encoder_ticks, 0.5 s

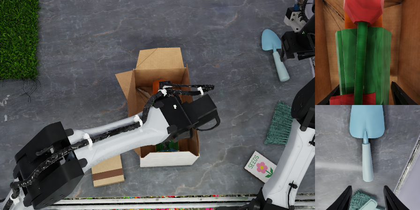R joints -17 139 136 -87 0 -24, 444 -445 89, 0 -1 -100, 11 -99 1, 54. L joints -63 124 99 -58 -15 -66, 244 -73 49, 30 0 -96, 8 -100 2, 74. Camera 0 -2 850, 36 -6 -93, -2 -100 5
1849,3628,3596,1054,2052,1775,54,1335,3456,3178,1392,1872,1293,74

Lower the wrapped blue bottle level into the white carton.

1849,3628,3596,1054,2052,1775,54,1336,3446,3200,1354,1882,1291,73
